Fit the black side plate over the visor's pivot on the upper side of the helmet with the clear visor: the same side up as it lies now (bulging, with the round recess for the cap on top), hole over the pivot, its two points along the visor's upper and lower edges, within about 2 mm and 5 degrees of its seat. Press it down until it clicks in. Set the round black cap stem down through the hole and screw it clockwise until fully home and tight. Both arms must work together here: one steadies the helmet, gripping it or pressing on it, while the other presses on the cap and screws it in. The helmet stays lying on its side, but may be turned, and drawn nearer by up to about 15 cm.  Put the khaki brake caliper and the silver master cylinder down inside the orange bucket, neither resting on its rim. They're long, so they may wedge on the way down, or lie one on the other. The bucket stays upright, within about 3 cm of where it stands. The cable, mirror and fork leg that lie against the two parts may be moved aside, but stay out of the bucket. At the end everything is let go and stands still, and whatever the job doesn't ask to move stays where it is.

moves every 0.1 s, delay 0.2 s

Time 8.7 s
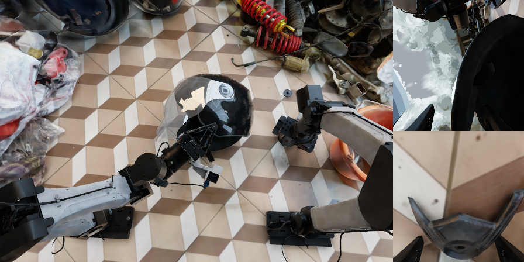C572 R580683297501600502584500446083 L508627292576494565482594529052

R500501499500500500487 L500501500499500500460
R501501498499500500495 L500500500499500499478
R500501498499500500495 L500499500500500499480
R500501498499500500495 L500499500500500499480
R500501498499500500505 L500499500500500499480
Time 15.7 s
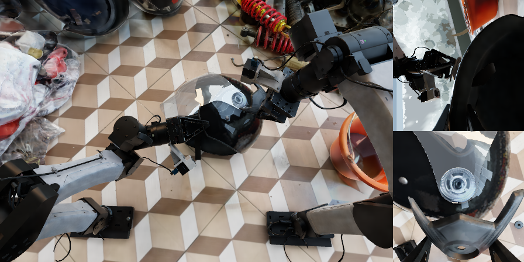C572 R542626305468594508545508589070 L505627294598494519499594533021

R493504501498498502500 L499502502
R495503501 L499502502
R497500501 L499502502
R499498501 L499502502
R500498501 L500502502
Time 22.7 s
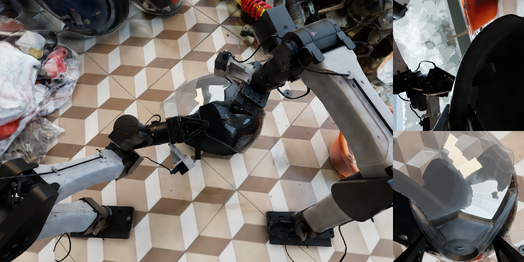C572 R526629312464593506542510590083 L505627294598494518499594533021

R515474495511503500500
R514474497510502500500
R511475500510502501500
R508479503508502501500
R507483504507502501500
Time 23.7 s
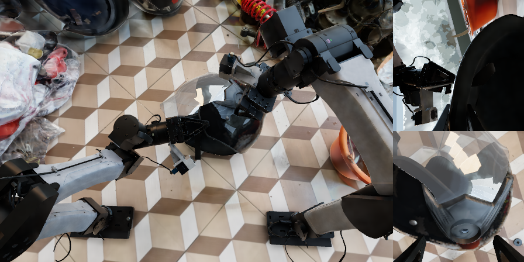C572 R529624309465593513543504590083 L505627294598494518499594533021

R501496503
R500497502
hold
hold
hold
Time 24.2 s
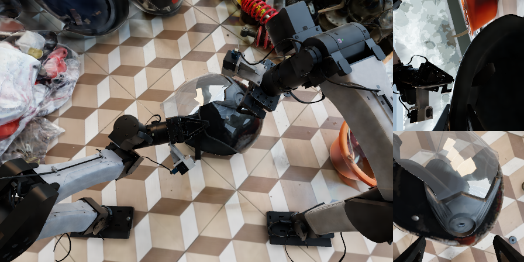C572 R530622310464592516543502590083 L505627294598494518499594533021

hold
R500502500
R500502500
R500502500
R499502500
R499502500
R514502502499501500463
R529501504499501500463
R539500505499501500479
R539504505497507499500
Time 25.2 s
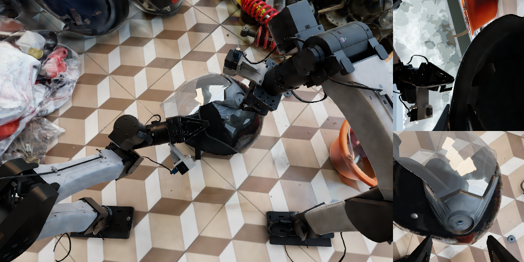C572 R534622311465592516545501589047 L505627294598494519499594533021

R534507505495512499500
R532511507494517499500
R534515510492521499500
R537519512491524498500
R537522514490525498500
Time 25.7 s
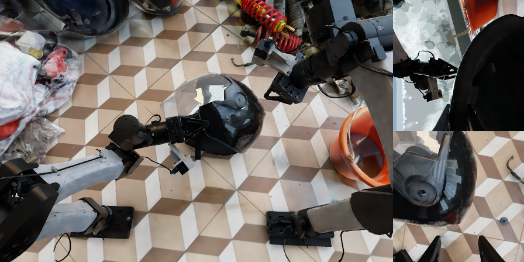C572 R550623316469593519559503581047 L505627294598494519499594533021

R538522514490525497500
R538521515491526497500
R538518516492526497500
R538515517493526497500
R538514518493526497500
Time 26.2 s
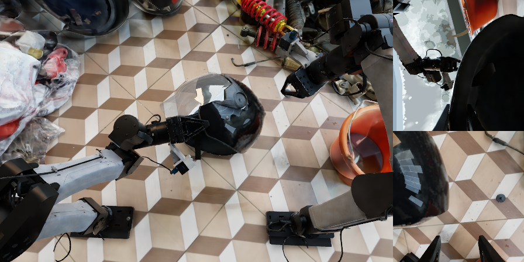C572 R567631322478596516583509555047 L505627294598494519499594533021

R538515517493526497500
R535518516492527497500
R532521515492527497500
R525527515492527497500
R521532516492527496500
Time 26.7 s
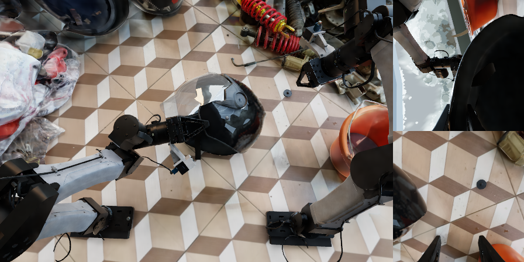C572 R582638330486598515596510526047 L505627294598494519499594533021

R514538517492527496500
R510541520493527496500
R506530516496521497500
R504531517497521496500
R503533518497522496500
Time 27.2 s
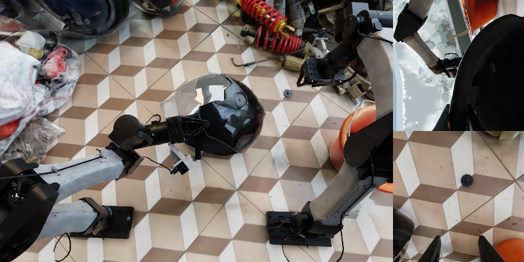C572 R586651334491599506600509498047 L505627294598494519499594533021

R502529515497518496500
R500533515496518496500
R501530515497518496500
R501527515498518496500
R500520511498513497500
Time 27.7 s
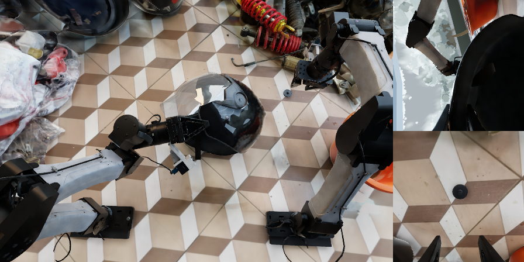C572 R587662339495600503597506477047 L505627294598494519499594533021

R500518509498512497500
R500515508499510497500
R500516508499510497500
R500516506498508497500
R499515506498507497500
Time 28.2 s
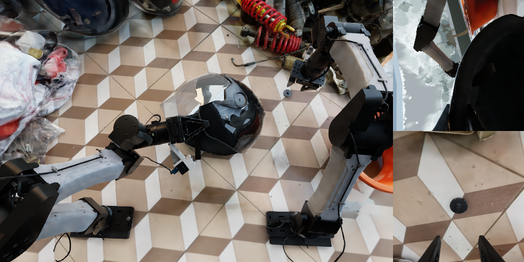C572 R587669342497600501593503463047 L505627294598494519499594533021

R499513505498506497500
R499512504498506497500
R499512504498506497500
R500511503498505497500
R500509501498504498500
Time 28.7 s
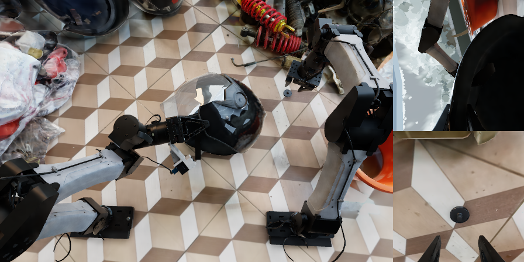C572 R587673344498600500590502457047 L505627294598494519499594533021

R499507500499503498500
R499505499499502498500
R499505499
R499505498
R499505498
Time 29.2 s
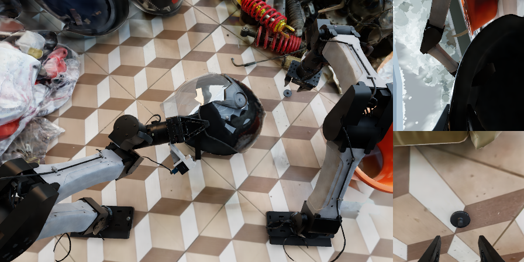C572 R587674345498600500589502454047 L505627294598494519499594533021

R499505498
R499505498
R500505497
R501504497
R501503497
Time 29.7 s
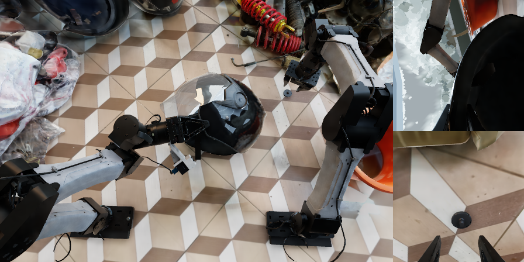C572 R587674345499600500589501454047 L505627294598494519499594533021

R500502499
hold
hold
hold
hold
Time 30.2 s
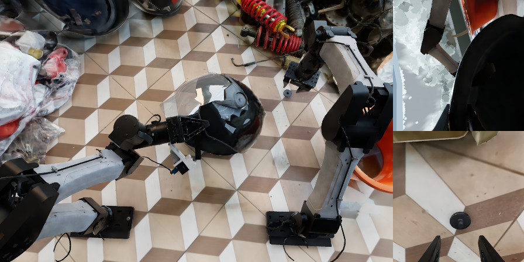C572 R587675344500600499589500454047 L505627294598494519499594533021

hold
R501507500 L500500500500500500536
R501513500 L500500500500500500536
R501514500 L499499500500500499530
R501514502 L499488499504500497500
R502512504 L499483499506500495500
R502512503 L500483498506500495500
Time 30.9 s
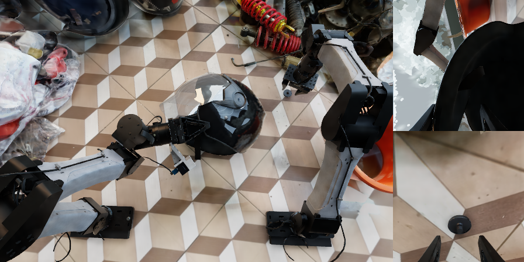C572 R587678344499600498589499454047 L506632294598499519495596528056

R502512502 L499484499505500496500
R501511502 L499488499504500497500
R501510503 L499491499503500498500
R501510502 L500494499
R501508502 L500497500
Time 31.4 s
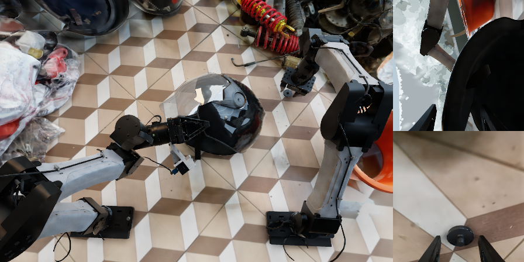C572 R587682344499600498589500454047 L505628294598495519498595532056

R501506501
R501506500
R501506500
R501506499
R501506499
R501506499
R501506499
R501506499
R501506499
R500506499
R500506499
R500506499
R501506499
R501506499
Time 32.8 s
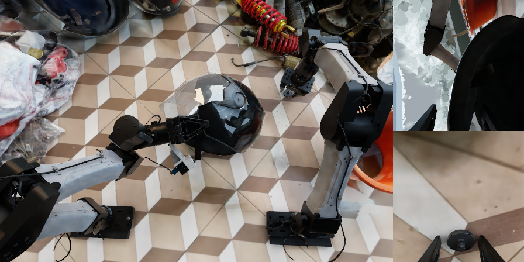C572 R587683344499600498589500454047 L505628294598495519499594533056

R501506499500500500476
R500506499500500500476
R500506499499500500486
R500506498499500500492
R501506498499500500492
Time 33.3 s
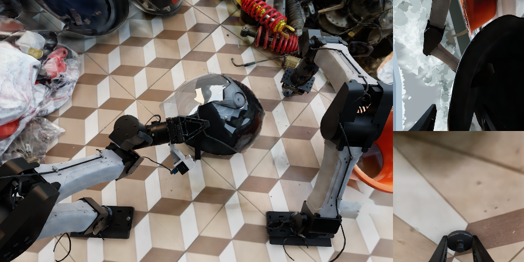C572 R587683344500600499589500454031 L505627294598495519499594533056

R501506498499500500492
R501491498 L492501498
R500476497 L483501496
R500461498 L476503494
R500462500 L479507493
R500456493502502501490 L483508487
R500454481502504502490 L484507482497500501500
R499446476503505503490 L482506479497499501500
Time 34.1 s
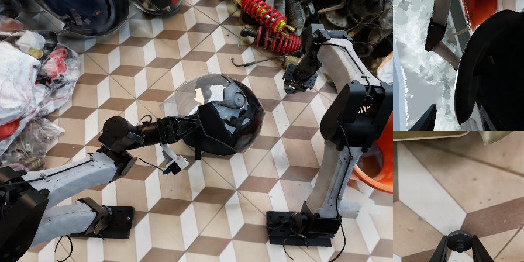C572 R587677343499600497589499454031 L499626292598493520499594535056

R498438473506507503490 L488504472497496502500
R499438472508508504490 L495506466496493503500
R498445467507509505490 L500508462495490504500
R498458476505508505490 L500513476494490505500
R497460477505508505490 L507518490493487506500
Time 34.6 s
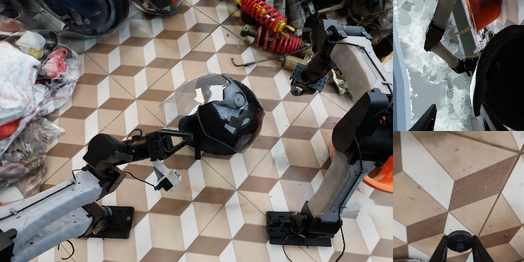C572 R587663333498600500585502448031 L496621278597490520502592538056

R497460474506508505490 L515522496492486508500
R496456466506509505490 L523520490493487508500
R497458475507507504490 L515513497495488506500
R496456477507508505490 L519504505498486504500
R495459473506508505490 L528500507499486502500
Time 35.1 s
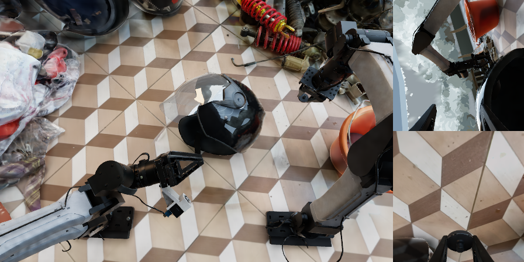C572 R587651323494600505580508440031 L503623268596497528494594533056

R494459465505509506490 L539499502499487502500
R495464472505507505490 L527498504500489501500
R490464472506507505490 L525491506501488499500
R485469471505508505490 L528487505501488498500
R480469464504508505490 L539489499501489498500
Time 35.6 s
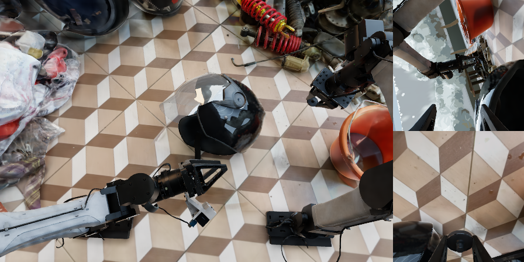C572 R586642313491599510574513434031 L516623267593502537486594531056

R484471473505507504490 L529493500501491499500
R478473473505506505490 L527495502500490499500
R474477471505507505490 L529493501500490499500
R468477465504508506490 L539493497500490499500
R475478473505507505490 L529498498500492500500
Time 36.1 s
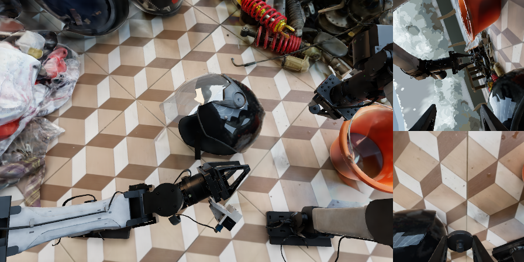C572 R580636304489599513568517429031 L528620265590501544484594530056

R476477473506508505490 L514504502500493501500
R474479471505509505490 L502507505500495501500
R469479466505509505490 L501506504500497501500
R477479474505507504490 L502506501
R479480473504509504490 L502506501
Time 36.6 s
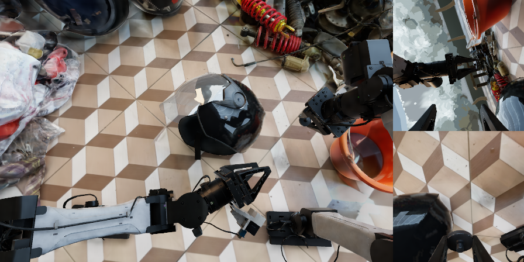C572 R569631293486597518563523426031 L535618264587500549483594530056

R478482471503510504490 L502506501
R475482467504510504490 L502506500
R482482472504509503490 L501503500
R488483476504510503490
R491486480503509502490 L500497499
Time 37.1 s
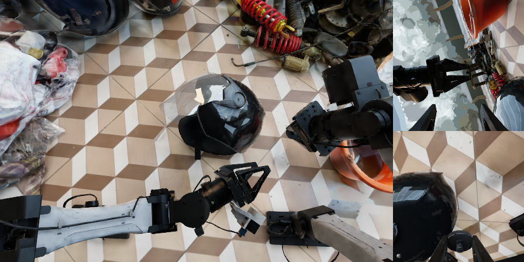C572 R557626282483596522556528422031 L535620264587502550481594529056

R490487481503508502490 L500497499
R493487483504507502490 L500498499
R496488485504507501490
R498489488504506501490
R499490489503506501490
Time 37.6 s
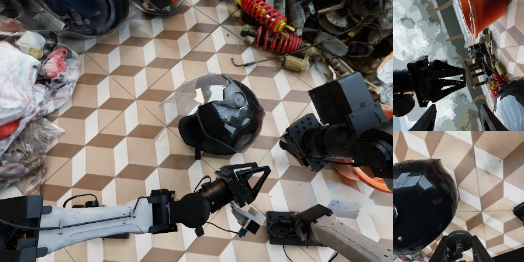C572 R552624276482595524552530420031 L535619264587501550482594530056

R499490490503505501490
R499489490504504501490
R499489490504504501490
R501489492504504501490
R504489494504503501490
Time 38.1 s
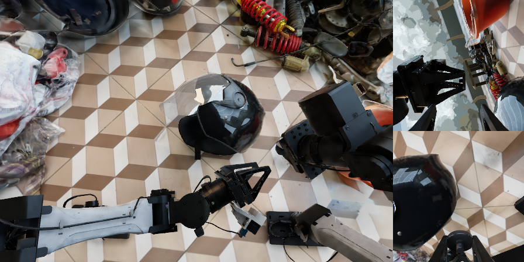C572 R550623274483595525549530418031 L535619264587501550482594530056

R505490496504502501490
R505490497504502501490
R504490497504501501490
R504490497504501501490
R504491498504500501490
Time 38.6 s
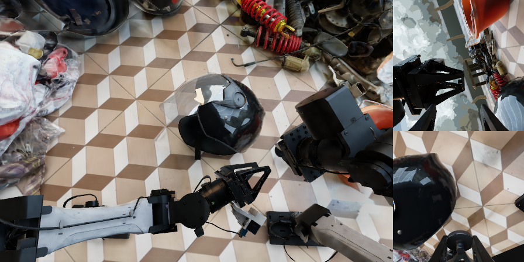C572 R550623273484595526547531417031 L535619264587501550482594530056

R502492499
R500495500
R499497501
hold
hold
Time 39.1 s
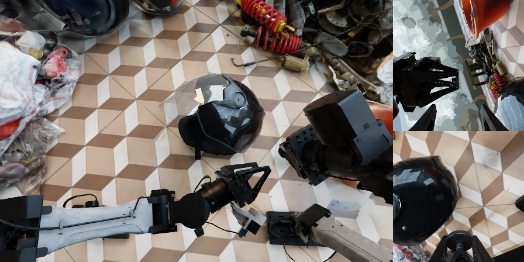C572 R551621272483594529547533418031 L535619264587501550482594530056

hold
hold
hold
L508499506500500500490
L515497512500500500490
L521495515500500500494
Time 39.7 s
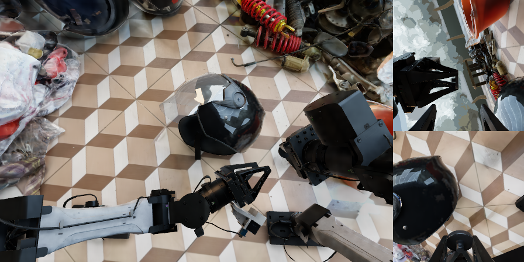C572 R550620272483594529547534418031 L535620264587501550482594530052

L521491517
L514493513
L512496510
L511499509
L510498508
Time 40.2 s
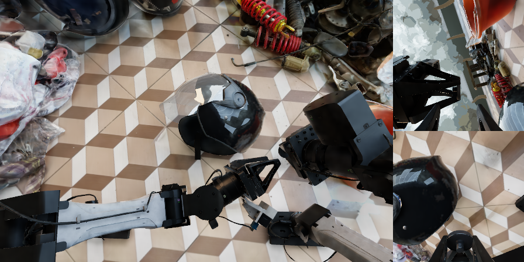C572 R550620272483594529547533418031 L542619268587501550482594530047

L509498508
L509498508
L510498509
L510498510
L510498509
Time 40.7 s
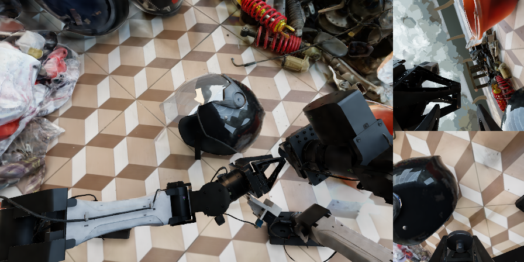C572 R550620272483594529547533418031 L545619269587501550482594530047

L510498509
L507499507
L504499507
L503499505
L503499505
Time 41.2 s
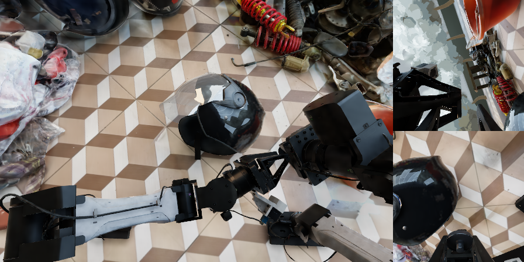C572 R550620272483594529547533418031 L547619271587501550482594530047

L503499505
L503499505
L502499504
L501500502
hold
L500500500500500500460
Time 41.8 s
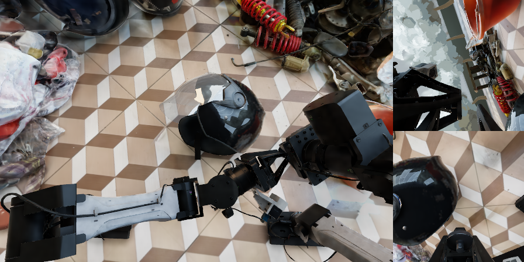C572 R551620272483594529547533418031 L548618272587501550482594530047

L500500501500500500460
L500499501500499500473
L500499500500499500495
hold
hold
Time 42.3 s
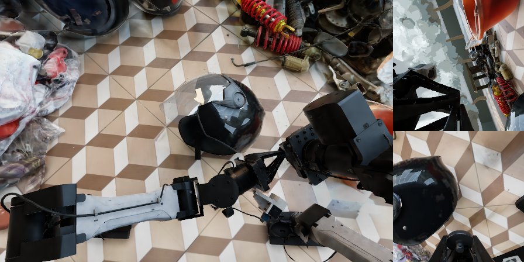C572 R551620272483594529547534418031 L548619272587502549481594529004

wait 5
R500501500499500501536
R500501500499500501536
R501501500499500500524
L499502500
R502501500 L499502500
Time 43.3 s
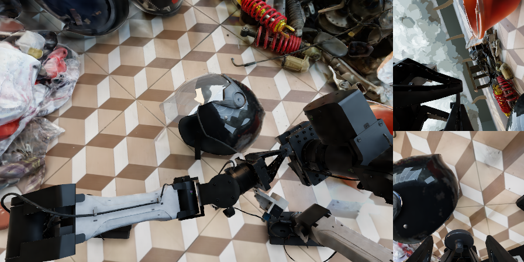C572 R550620272482594528547534418065 L548618272586502550481594529004

R502501500
R502501500 L499502500480501488497
L499502500460501477497
R501499500 L499502499444501467497
R501497500 L500502498435501462497
R501497500 L500502499430501459497
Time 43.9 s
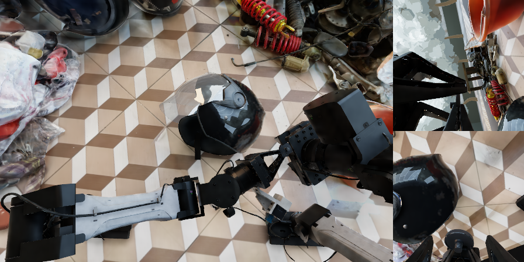C572 R550620272482594528547533418065 L548618273586502550500600498004

R501497500 L499502499428501458497
R501498499 L499502499427501457497
R501498499 L499502499426501457497
R501498500 L499502499426501456497
R501499500 L499502499426501456497
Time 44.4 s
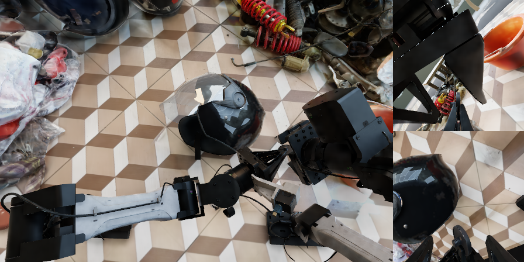C572 R550620272482594528547533418065 L548619273586502550541556428004

L499502499426501456497
L499502499426501456497
L499502499426501456497
L499502498426501457497
L499502498427501457497
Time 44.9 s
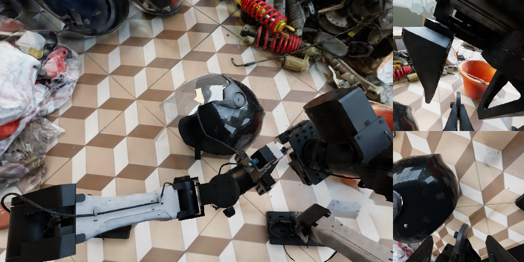C572 R550620272482594528547533418065 L548619273586502550548469418004

L500503498427501457497
L500503499447501468497
L500503499466501480497
L499502498483501489497
L499501498491501494497
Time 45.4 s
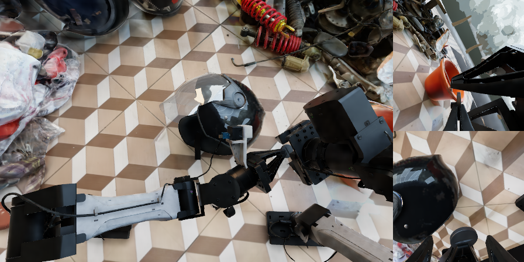C572 R550620272483594528547533418065 L548620272586502550522408467004

L499501498495501497497
L499501499497501498497
hold
L499501499
L499501498
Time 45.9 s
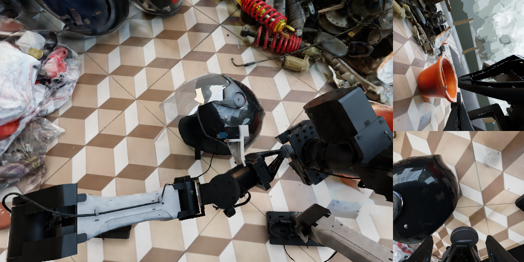C572 R550620272483594528547533418065 L548620272587502550517405475004

hold
hold
hold
hold
R502502499500500500483
R503504498500500500483
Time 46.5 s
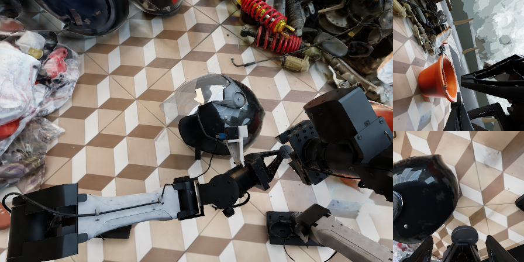C572 R550620272483594528547533418062 L548620272587502550517405475004

R503504498500500500490
R502503498
R501502500
hold
hold
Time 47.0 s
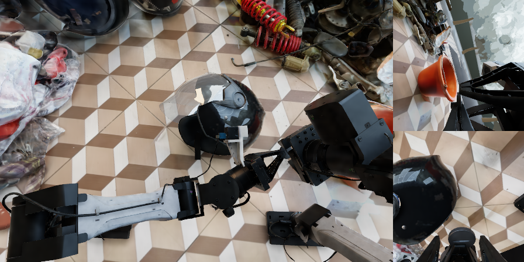C572 R551620272483595528547533418049 L548621272587502550517405475004

hold
hold
hold
hold
hold
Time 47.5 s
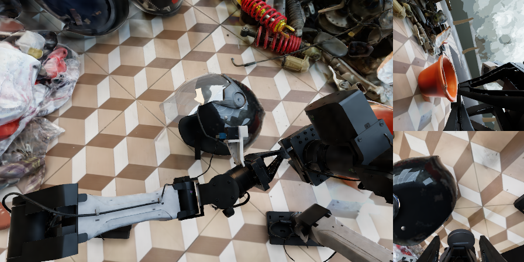C572 R551621272483594528547533418049 L548621272587502550517405474004

R499500499500500500474
R500500499500500500474
R500500499500500500486
R499499500500501501493
R499500500500500501493
